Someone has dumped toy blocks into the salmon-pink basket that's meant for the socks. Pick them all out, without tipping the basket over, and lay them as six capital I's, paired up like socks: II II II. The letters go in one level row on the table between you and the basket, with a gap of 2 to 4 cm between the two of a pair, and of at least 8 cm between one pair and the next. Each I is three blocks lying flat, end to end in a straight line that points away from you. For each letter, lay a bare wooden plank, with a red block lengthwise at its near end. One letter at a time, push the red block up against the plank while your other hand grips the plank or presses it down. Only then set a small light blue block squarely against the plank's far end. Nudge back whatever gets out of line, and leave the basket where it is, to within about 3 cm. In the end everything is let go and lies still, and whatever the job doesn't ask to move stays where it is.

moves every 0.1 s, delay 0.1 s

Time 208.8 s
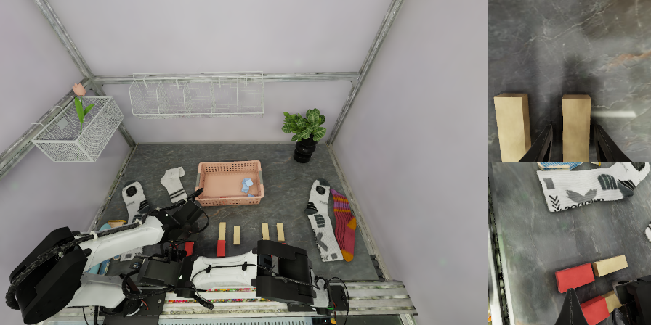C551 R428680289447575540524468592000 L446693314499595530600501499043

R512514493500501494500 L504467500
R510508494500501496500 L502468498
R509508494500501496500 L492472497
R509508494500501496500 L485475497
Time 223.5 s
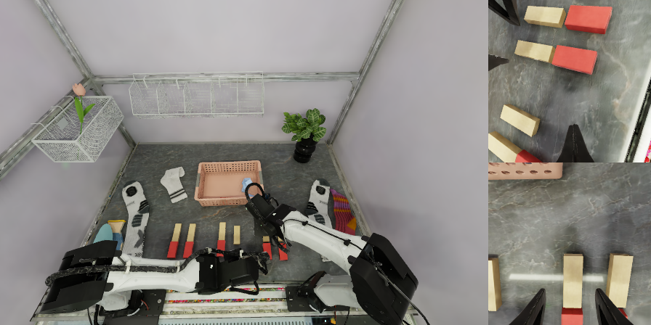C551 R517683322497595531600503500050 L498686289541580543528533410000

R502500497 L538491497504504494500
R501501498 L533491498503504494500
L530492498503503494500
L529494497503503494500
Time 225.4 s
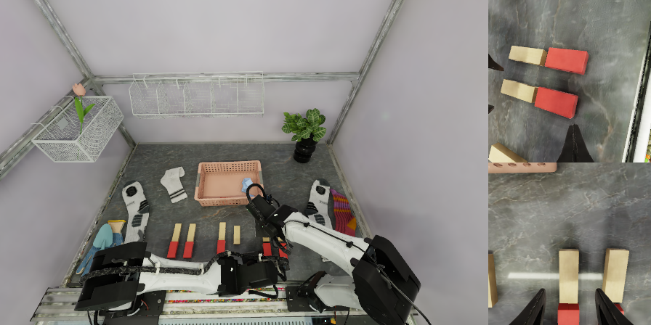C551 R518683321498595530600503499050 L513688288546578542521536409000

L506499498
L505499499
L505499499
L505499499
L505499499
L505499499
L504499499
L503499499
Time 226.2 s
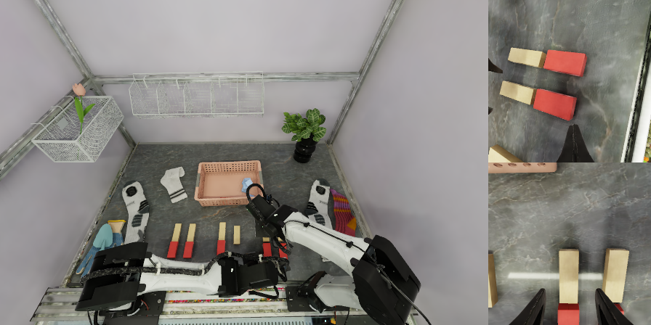C551 R518683321498595530600503499051 L514688287547577542521536409000

hold
hold
hold
hold
R500508499 L504507501
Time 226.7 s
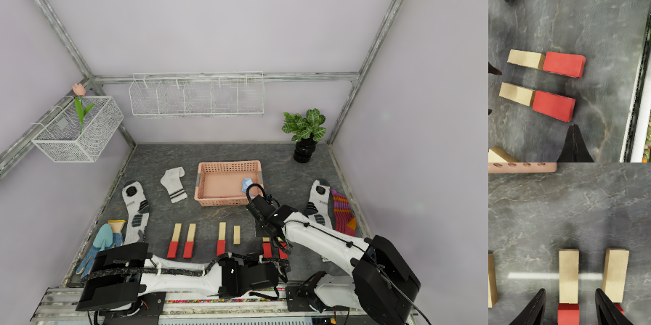C551 R518683321498595530600503499051 L514688287548577542521536409000

R501515498 L506514501
R501516499 L507515501
R498515503 L506512500
R495513506 L506507500
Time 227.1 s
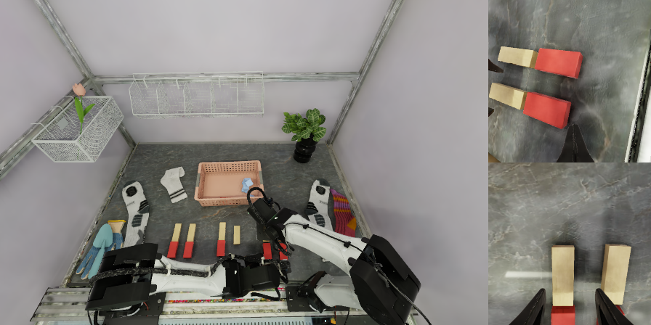C551 R520686319499596529600501499051 L515693287547578543521537410000

R496514506 L506504500
R497514505 L505505500
R497510504 L503504501
R496509506 L502502501
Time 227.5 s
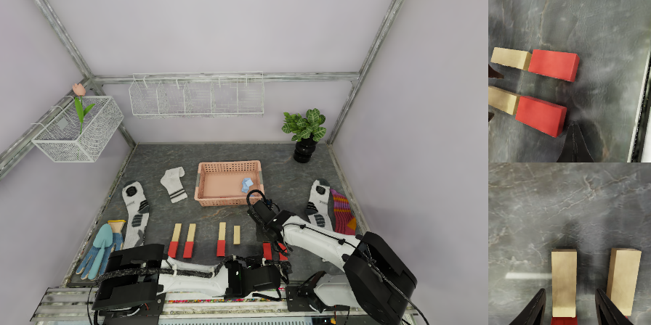C551 R519690320498596529600502499051 L516695287547577543521537410000

R496509507 L502500500
R496511507
R497509506
R498507505
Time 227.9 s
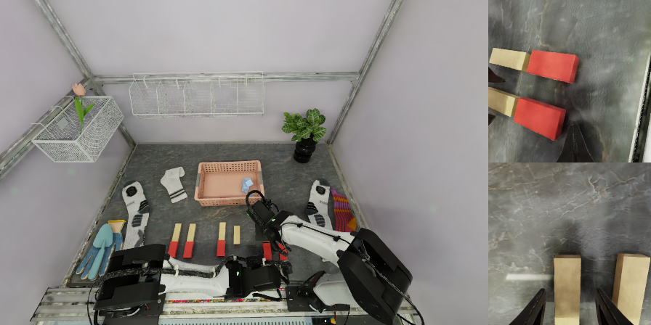C551 R519692321498596530600503499051 L517695287548577543521537410000

R498505504
R499504503
R499505502
R500505502
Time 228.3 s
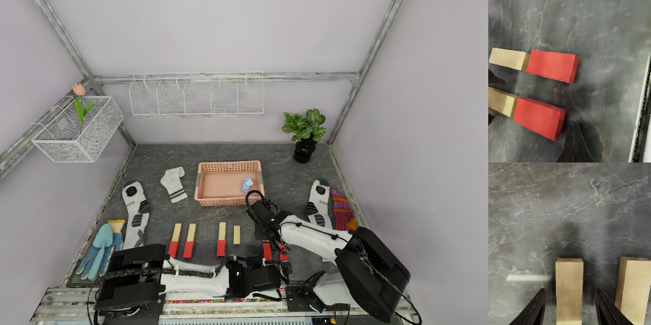C551 R518692321497595530600503499051 L517695287548577543522537410000

R500505502
R500505502
R500505501
R500505501
R500504501
R500502501
R500502501
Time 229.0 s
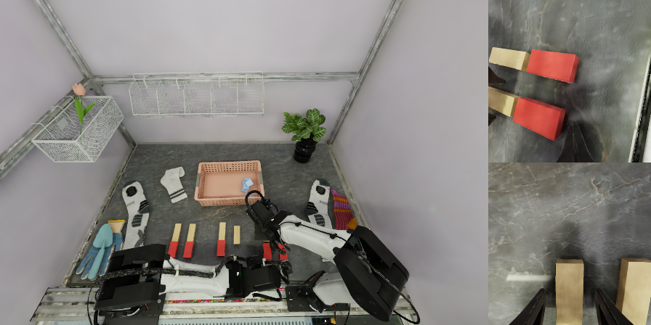C551 R518692321497595530600503499051 L517695287548577543522537410000

R500502501
R500502501
R500502501
R500502501
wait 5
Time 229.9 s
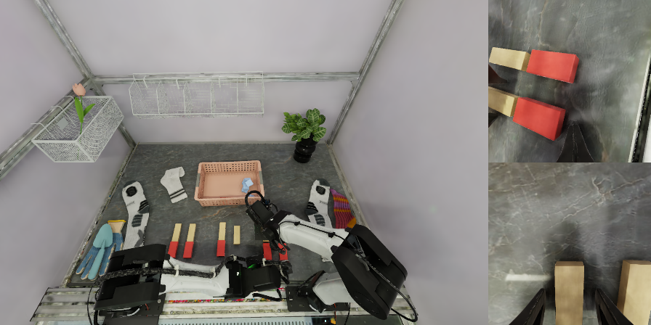C551 R518693322498595530600503499051 L517695287548577543522537410000

R500500500501501500460
R500500500501501500460
R500500500500501500468
R500499500500501500478
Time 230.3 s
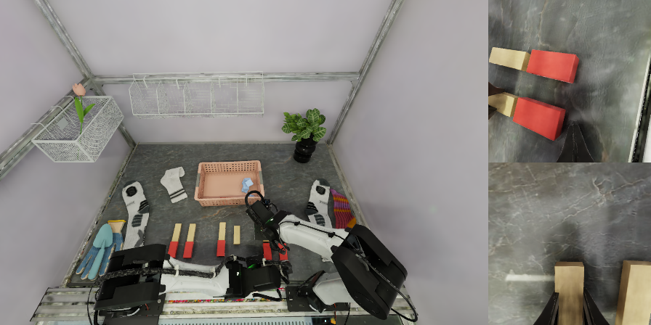C551 R518693322498595530600503499024 L517695287548577543522537410000

R500499500500501500478
R500499500500501500478
L500500505
L500500509
L500499508
L500500508
L499500511
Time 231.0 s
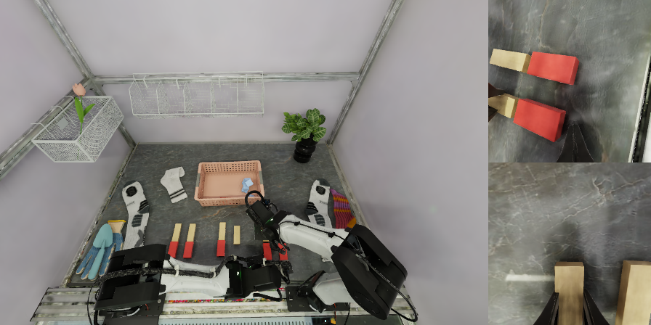C551 R518693322498595530600503499024 L517695287548576543522537410000

L499500513
L499501513
L500501512
L500501509
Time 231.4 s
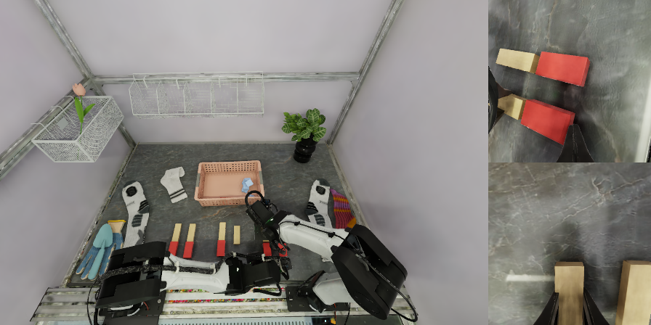C551 R518693322498595530600503499024 L517695290548576544523537410000

L500501507
L500501504
L501501503
L500501503
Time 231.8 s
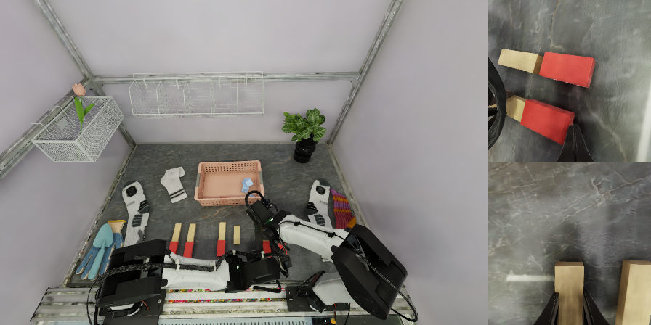C551 R518693322498595530600503498024 L517695292548576544523537410000

L500501503
L500501503
L500501503
L500501503
L500501503
L499501503
L499501503
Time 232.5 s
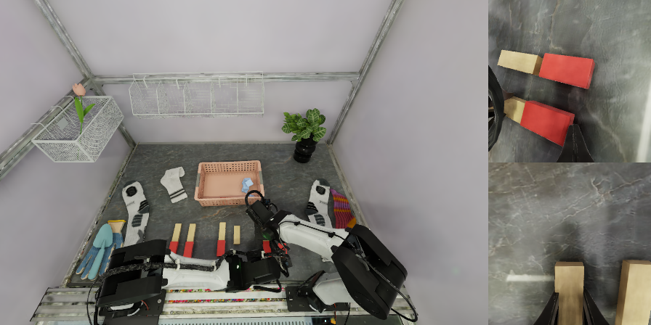C551 R518693322498595530600503498024 L517695292548576543522537410000

L499501503
L499500502
L499500502
L499500502
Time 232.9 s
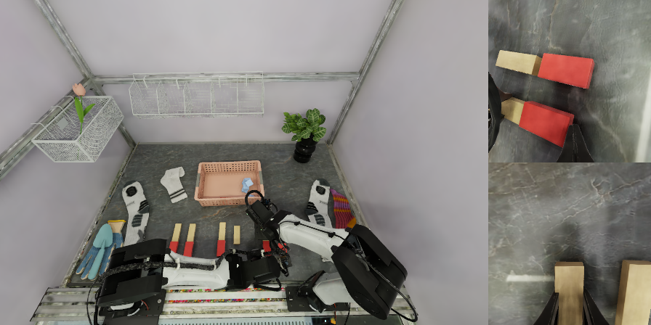C551 R518693322498595530600503498024 L517695292548577542521536409000

L499500502
R500499500 L499500498
R500497500 L499500493
R500497500 L499498490
R500497500 L499496487
R500498500 L499488489
R499498500 L499481489
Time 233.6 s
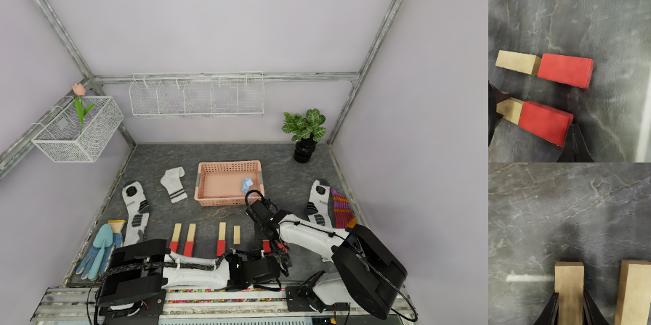C551 R518693322498595530600503498024 L517695291548577542521536409000

R499498501501500500521 L501472492
R499498501501500500521 L503464494501499498500
R500498501501500500518 L516465494501499497500
R500498501 L527468493501499497500
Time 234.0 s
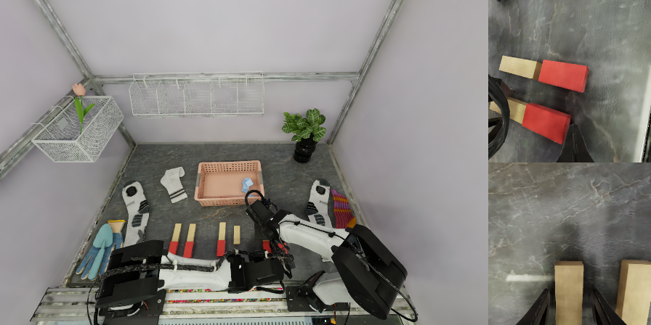C551 R518693322498595530600503498043 L519691290548577542521536409000

R500491501 L531480492
R499483500 L527498491
R499477500 L505518491499499507500
R499473498 L490523492499499509500
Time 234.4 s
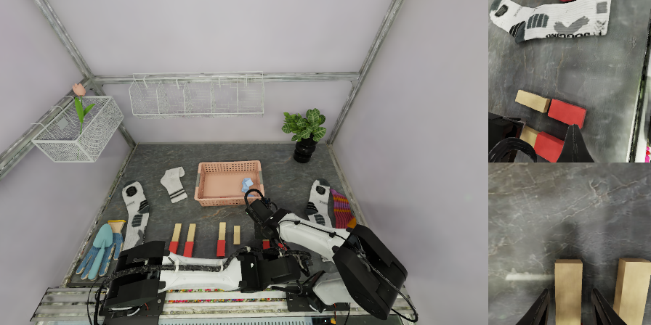C551 R518691322499596529600502498043 L532682290553573543523536410000

R501473496 L486515493499499507500
R502475493 L490508494500499504500
R512479494 L491507494500499504500
R520482495 L491507494500499503500
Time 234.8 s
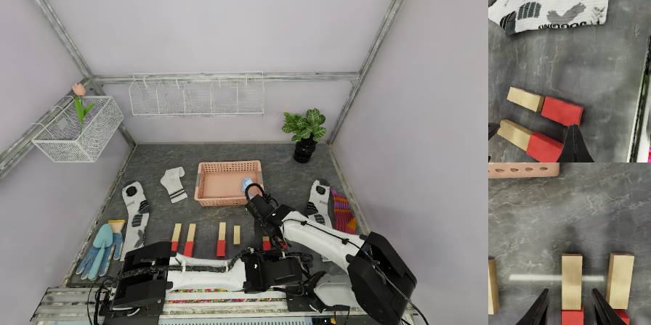C551 R517684322497595531600503498043 L531685290551575542522536409000

R527490496500502499507 L491507494500499503500
R528497498500502499507 L491507494500499503500
R526505496 L491507494500499503500
R522509494 L491507494500499503500
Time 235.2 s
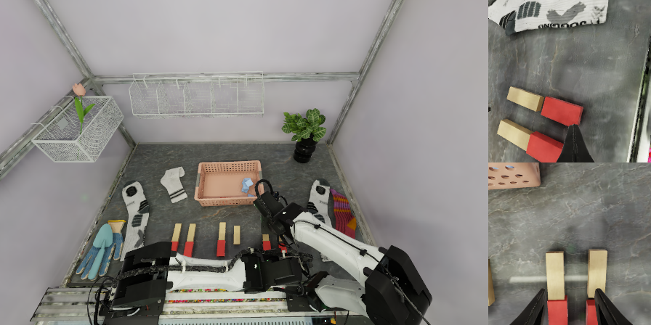C551 R523679322498595532600503495050 L531685290550575542522536409000

R516508494 L493505494
R511506496499498501500 L496501496
R508506497 L498499499
R507506497 L498498500
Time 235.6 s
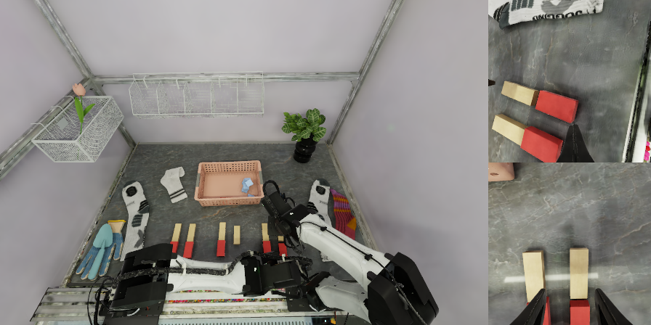C551 R531681322501595530600501494050 L529687288548577542522536409000

R507506497 L498498500
R507505497 L498498500
R504504498 L498498500
R501503498 L499498500
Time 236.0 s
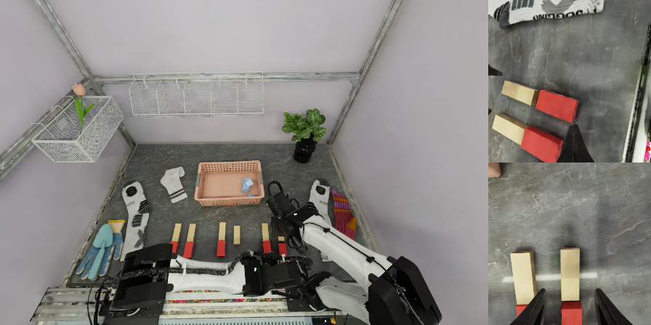C551 R534682321502595530600500493050 L529687288548577542522536409000

R499503498 L498498500
R499503498 L499498500
R499503498 L499498500
R499502498 L499498500
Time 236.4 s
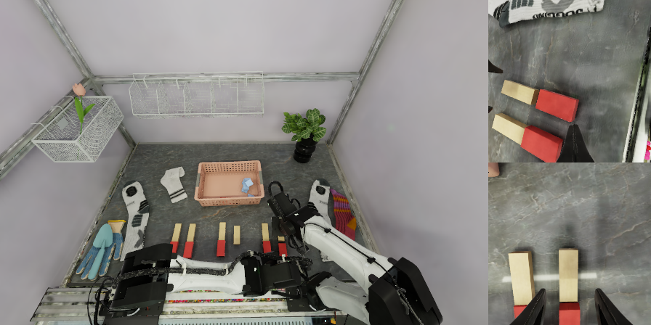C551 R534682322501595530600501494050 L529687288548577542522536409000

R499502497 L499498500
R499502497 L499498500
R499502497 L500497500
R499502497 L500497500
R499502497 L500497500
R499502498 L500497500
L500497500
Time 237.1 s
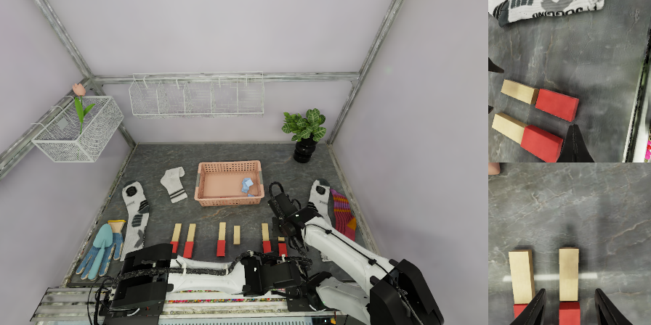C551 R534683321500595530600502495050 L528688288548577542522537409000

L500497500
L500497500
L500497500
L500497500
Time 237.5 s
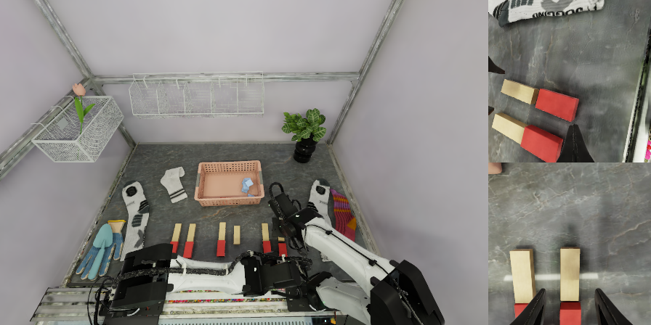C551 R534683321499595530600502495050 L528688288548577542522537409000

R501508501 L504506499
R501514501 L507512498
R502516501 L509516497
R500516503 L510520497
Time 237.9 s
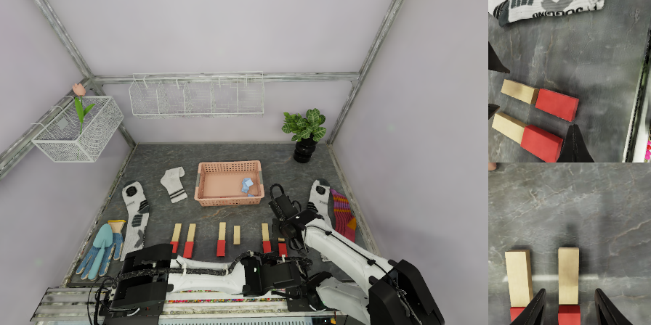C551 R534684321499595530600503495050 L528688288548577543522537410000

R498514505 L510520499
R498513506 L510516500
R498512505 L510512501
R498508504 L510509501
